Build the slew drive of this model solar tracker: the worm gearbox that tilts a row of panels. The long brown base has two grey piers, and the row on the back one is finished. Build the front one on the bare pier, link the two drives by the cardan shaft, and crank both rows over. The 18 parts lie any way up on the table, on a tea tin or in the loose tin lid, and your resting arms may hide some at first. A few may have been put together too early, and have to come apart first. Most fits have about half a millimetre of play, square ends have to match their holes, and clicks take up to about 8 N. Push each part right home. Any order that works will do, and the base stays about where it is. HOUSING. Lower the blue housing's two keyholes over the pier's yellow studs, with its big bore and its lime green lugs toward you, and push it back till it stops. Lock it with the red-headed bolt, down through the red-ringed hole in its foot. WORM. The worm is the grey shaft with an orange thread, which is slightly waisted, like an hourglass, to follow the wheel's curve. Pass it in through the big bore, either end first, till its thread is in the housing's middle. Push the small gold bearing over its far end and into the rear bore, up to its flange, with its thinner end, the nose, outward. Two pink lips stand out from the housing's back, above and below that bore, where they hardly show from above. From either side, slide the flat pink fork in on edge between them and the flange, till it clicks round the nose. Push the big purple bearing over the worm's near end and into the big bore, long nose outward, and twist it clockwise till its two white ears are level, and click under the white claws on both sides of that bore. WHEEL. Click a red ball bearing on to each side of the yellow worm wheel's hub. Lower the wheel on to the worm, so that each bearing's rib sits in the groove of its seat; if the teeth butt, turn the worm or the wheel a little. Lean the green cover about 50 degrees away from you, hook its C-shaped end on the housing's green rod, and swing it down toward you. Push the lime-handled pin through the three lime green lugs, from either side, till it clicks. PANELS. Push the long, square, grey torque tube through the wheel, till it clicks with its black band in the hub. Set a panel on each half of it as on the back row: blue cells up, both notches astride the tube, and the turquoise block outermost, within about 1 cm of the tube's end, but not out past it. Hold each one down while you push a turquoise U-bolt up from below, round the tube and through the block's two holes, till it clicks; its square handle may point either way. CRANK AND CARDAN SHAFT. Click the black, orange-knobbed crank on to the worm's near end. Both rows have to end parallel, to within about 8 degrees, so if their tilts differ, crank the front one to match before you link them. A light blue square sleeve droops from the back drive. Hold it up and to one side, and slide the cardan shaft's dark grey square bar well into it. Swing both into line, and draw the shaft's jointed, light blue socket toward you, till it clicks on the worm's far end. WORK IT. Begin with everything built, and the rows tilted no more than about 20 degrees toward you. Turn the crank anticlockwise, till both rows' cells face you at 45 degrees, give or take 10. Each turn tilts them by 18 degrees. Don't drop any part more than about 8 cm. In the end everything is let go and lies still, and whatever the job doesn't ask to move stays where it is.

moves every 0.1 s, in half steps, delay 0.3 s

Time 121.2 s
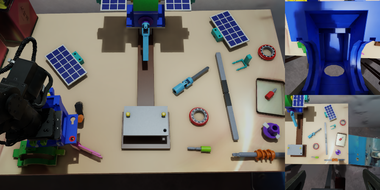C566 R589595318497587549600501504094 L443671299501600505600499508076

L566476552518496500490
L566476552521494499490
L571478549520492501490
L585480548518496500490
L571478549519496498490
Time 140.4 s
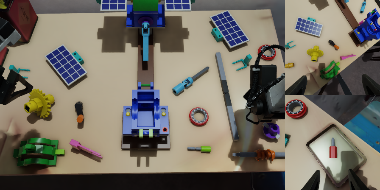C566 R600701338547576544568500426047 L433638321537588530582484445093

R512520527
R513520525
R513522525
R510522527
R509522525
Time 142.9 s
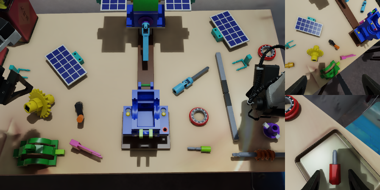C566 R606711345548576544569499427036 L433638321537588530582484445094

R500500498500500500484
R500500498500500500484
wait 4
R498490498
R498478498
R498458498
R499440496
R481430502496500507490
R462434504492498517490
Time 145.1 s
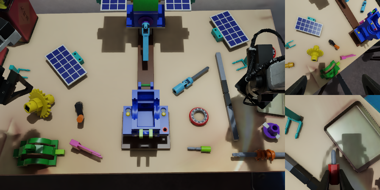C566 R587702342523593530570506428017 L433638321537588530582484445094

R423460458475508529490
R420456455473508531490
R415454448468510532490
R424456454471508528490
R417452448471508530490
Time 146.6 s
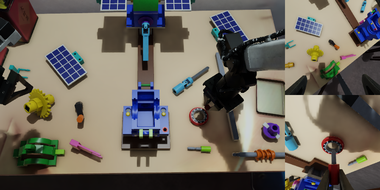C566 R548692326473596490559509420017 L433638321537588530582484445094

R432456448465506527490
R433460444463506527490
R438466441462506524490
R442470440460506522490
R443470442460506522490
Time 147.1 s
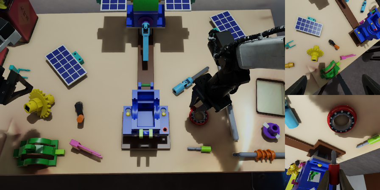C566 R537687322458589482556511418017 L433638321537588530582484445094

R445468444460506522490
R446470447461506520490
R450470448461506518490
R462474452466504513490
R467476454467504511490
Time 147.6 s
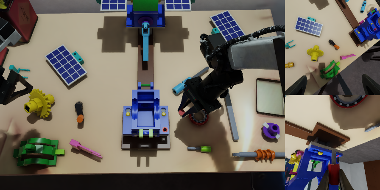C566 R528685318446580474554509416017 L433638321537588530582484445094

R469478456469504511490
R472478459470504507490
R475482457470504507490
R474484459472502508490
R478484462472502506490
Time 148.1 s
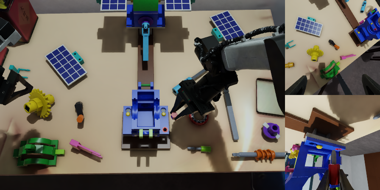C566 R523684316440574468553506415017 L433638321537588530582484445094

R477488464474502506490
R477490466474502506490
R479490465474502504490
R482488469477502503490
R484484472481502504490
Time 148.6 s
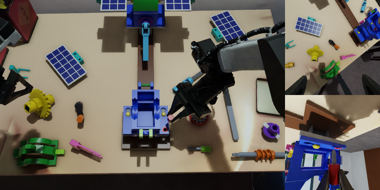C566 R521684314438570465552504415017 L433638321537588530582484445094

R485480474481502504490
R487482475481502502490
R487482475483502502490
R487482475483502502490
R489484475483502502490
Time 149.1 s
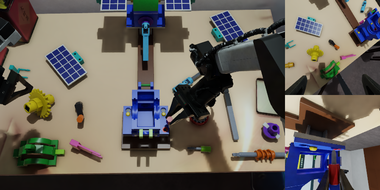C566 R520685313437568463552502415017 L433638321537588530582484445094

R495486478485502501490
R499490485488502499490
R502494492492502498490
R503498497
hold
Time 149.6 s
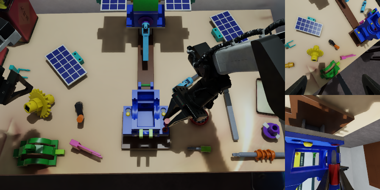C566 R518684311435565460551499414017 L433638321537588530582484445094

hold
hold
hold
R500506500504500501490
R496510501505500503490
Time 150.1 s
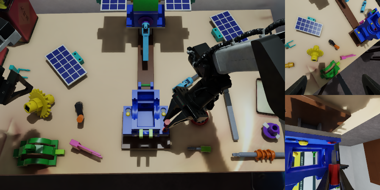C566 R518683310435564459551496414017 L433638321537588530582484445094

R496516501505500503490
R498520500
R498522498
R499522496
R499518496
R499516496
R499514496
R499514494
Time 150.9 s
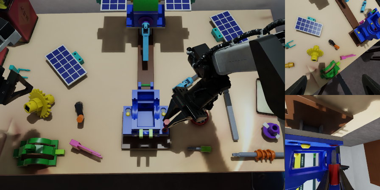C566 R518684310435564460551497414017 L433638321537588530582484445094

R499514494
R499514494
R499512496
R498508500
R500504502
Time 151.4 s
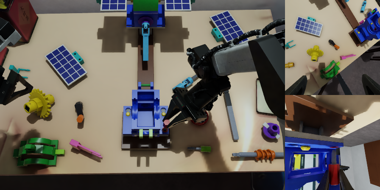C566 R518685310435564460551498414017 L433638321537588530582484445094

hold
R500502498
R500504498
R500504498
hold
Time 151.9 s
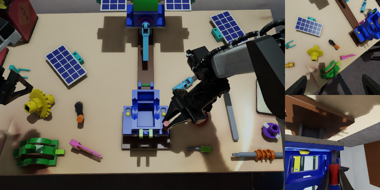C566 R517687310434564461551499414017 L433638321537588530582484445094

R500504500
R500504500
R500508500
R500510500
R500506500
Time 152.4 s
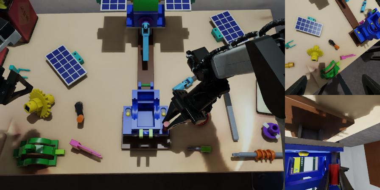C566 R517687310434564460551499414017 L433638321537588530582484445094

R502504500
hold
hold
hold
hold
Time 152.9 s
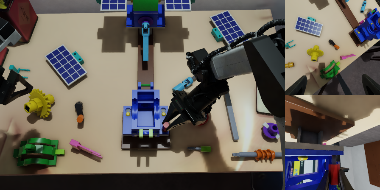C566 R517689310434564460551499414017 L433638321537588530582484445094

R502508500
R504514499500498498490
R504522501
R504524501
R506526499501498494490
R511524498500498492490
R513522499500498490490
R513520497500498490490
R513520497500498490490
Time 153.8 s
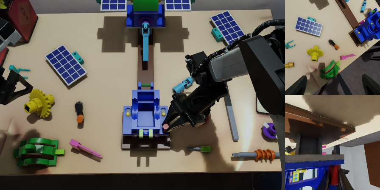C566 R517692310434564460551499414017 L433638321537588530582484445094

R506510499501498494490
R500500502500500500490
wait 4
R502500502500500500520 L500500500500500500460
R503500503500500500520 L500500500500500500460
R503500503500500500517 L488508506498492500475
R501498504 L478516514494484499495
R501496504 L464528523491474496500
R501496504 L450536532489466495500
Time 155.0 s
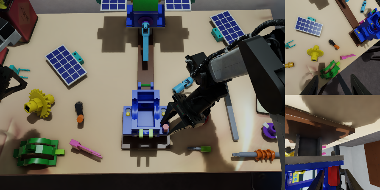C566 R517693309434564460551498414035 L433638321537588530582484445054

R501496504 L440538540490458498500
R499496504 L434538547492454498500
R500496502 L427538551494452499500
R500496502 L423538552494450499500
R500496502 L421538552496448499500
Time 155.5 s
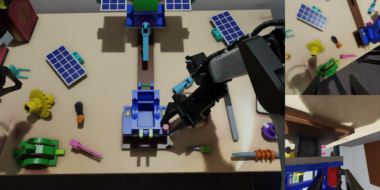C566 R518693309434564460551498414036 L426645323535590526589476462050

R500496502 L420534554496448499500
L419534551496448499500
L415536550496448499500
L414540546496448501500
L414540544496448501500
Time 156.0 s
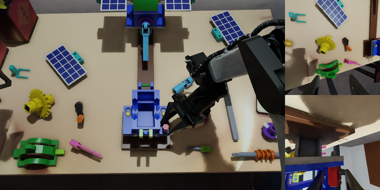C566 R517693310434564460551498414036 L414656328531592525595470495050

L415542542494448501500
L413542542494448501500
L411542541494448501500
L411544539494446501500
L414544538492448500500
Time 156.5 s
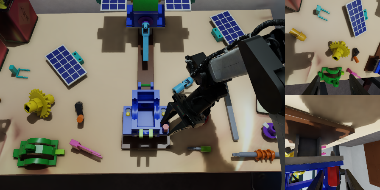C566 R518693309434564460551498414036 L400666332526593525590468528050

L416546536491448502500
L423546534491452502500
L428546529493456503500
L433548526493460503500
L435550524495462503500
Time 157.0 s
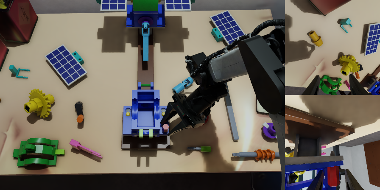C566 R518693309434564460551498414036 L386676337521595523576469557050

L440550521495466503500
L446550521495468503500
L457534517499478506500
L465530517501482506500
L470528516501486506500
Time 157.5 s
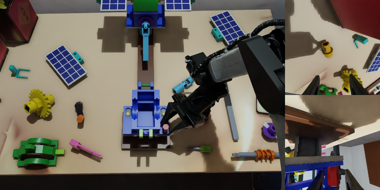C566 R518693309434564460551498414036 L377687340518596521560472575050

L470524514501490506500
L472526514501492506500
L475524513503492507500
L477520513503494507500
L477516511503494507500
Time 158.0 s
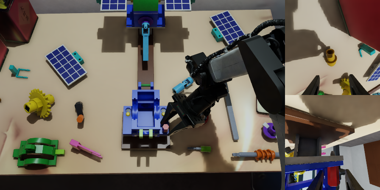C566 R518693309434564460551498414036 L375692341517596520553474580050

L479510510503496507500
R503496505 L479506510503496507500
R506492508 L479506510503498507500
R507492506 L479506510503498507500
R510490509 L482506508503498505500
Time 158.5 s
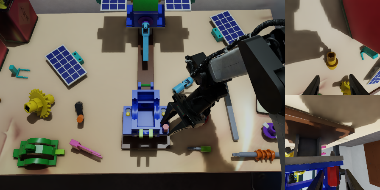C566 R518693309434564460551498414036 L374694342517596520552474581050

R516488510 L487504503
R516488512 L492502500
R512490509
R507494506
R505498503
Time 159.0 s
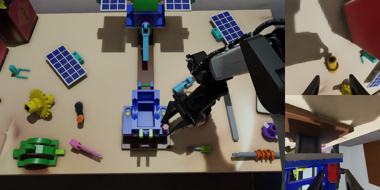C566 R518691310434564459551498414036 L372695343515596522551474582050

R505498503
R505498503
R505498503
R505500505
R503502503
